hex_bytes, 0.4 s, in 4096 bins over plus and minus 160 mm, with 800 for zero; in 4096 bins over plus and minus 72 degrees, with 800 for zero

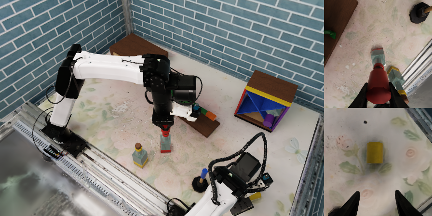R 244 756 224, 40 91 11, 30 -2 -95, 58. L 11 643 436, 9 100 -1, -9 0 -100, 33. Camera 817, 0 78 62, 100 0 0

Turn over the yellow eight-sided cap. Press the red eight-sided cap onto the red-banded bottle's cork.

7E47FA8108037F48005FA800800800800800800D70
